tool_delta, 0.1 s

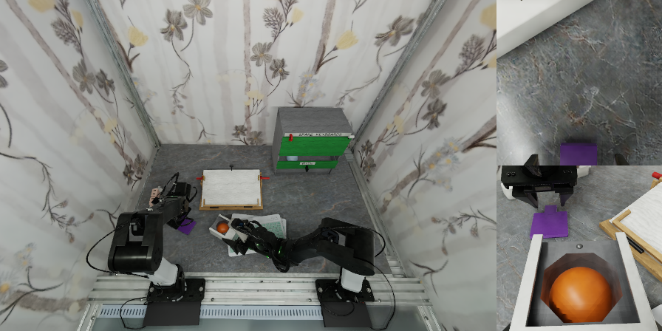R -56 794 298, -81 36 47, 50 0 86, 75. L -307 856 377, -38 91 19, 44 0 90, 45. Camera 878, 1 78 63, 100 -2 0

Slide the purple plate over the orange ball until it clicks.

R500500500500500500459 L494500507501501500499
